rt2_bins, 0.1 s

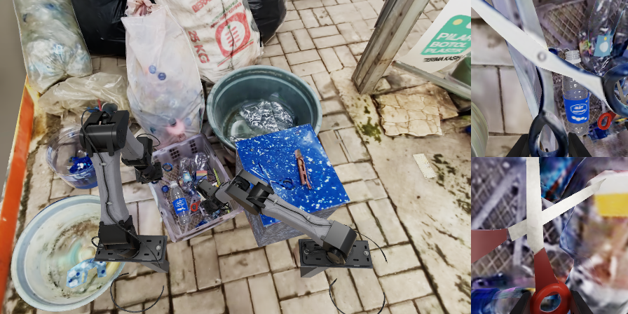R 269 111 -359, 15 24 -96, 61 -79 -10, 34. L 324 346 -179, 13 5 -99, 26 -97 -1, 34. Camera -167 -28 908, 48 3 -88, 3 -100 -2

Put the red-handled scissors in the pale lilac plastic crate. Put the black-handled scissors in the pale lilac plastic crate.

0 128 128 128 128 128 128 255 128 128 128 128 128 128 255
